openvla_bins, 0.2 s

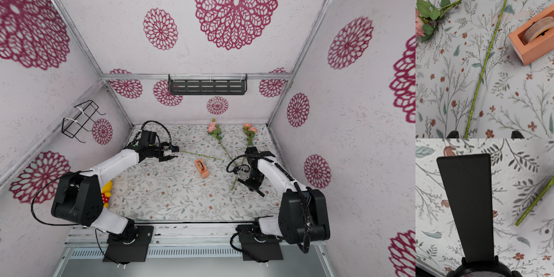R 243 255 715, 13 72 69, 58 -62 54, 44. L -188 82 778, 63 12 77, 8 97 -22, 44. Camera 797, 0 -64 -77

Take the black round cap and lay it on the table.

110 120 129 128 143 152 0 131 135 118 126 125 115 118
